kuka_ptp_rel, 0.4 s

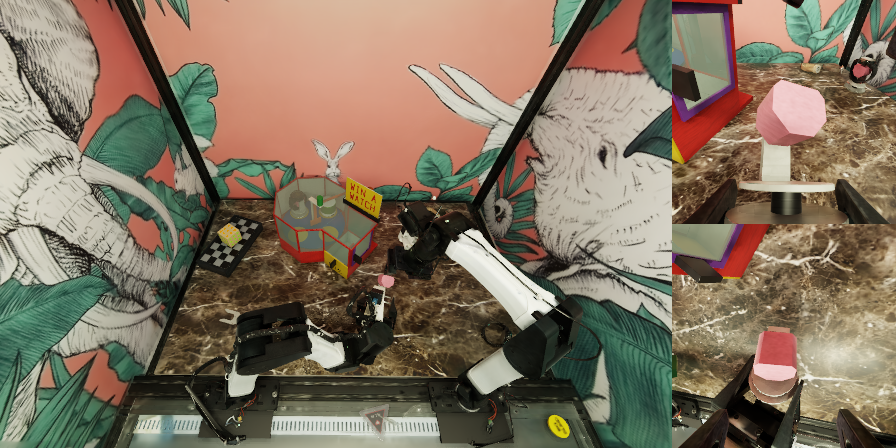R joints 29 91 90 -76 -10 33, 267 -122 204, 12 25 -96, -3 -97 -26, 71. L joints -76 110 45 46 -53 -23, 234 -82 108, 91 -36 -21, -34 -93 13, 65. Camera -122 58 874, 65 0 -76, 1 -100 1

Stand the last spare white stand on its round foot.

R: PTP_REL {A1 0.56, A2 0.17, A3 0.26, A4 0.73, A5 -0.13, A6 1.60}
R: GRIP(70.2)
L: PTP_REL {A1 0.01, A2 -0.15, A3 0.02, A4 -0.30, A5 -0.09, A6 -0.16}
L: GRIP(54.8)
